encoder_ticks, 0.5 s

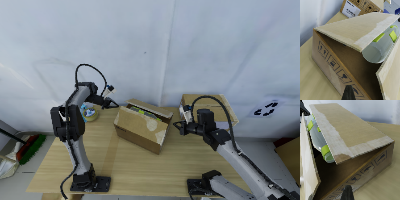R joints 18 57 45 -26 -28 11, 262 -139 210, 51 66 -54, 51 -75 -42, 0. L joints 8 117 104 -82 60 65, 394 218 197, 7 -86 -50, -83 -33 45, 0. Camera -109 11 810, 68 0 -74, 2 -100 2
2258,2693,2557,1753,1731,2168,0,2140,3378,3227,1114,2729,2791,0

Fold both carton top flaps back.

2292,2872,2710,1748,1744,2117,0,2079,3221,3069,1220,2704,2701,0
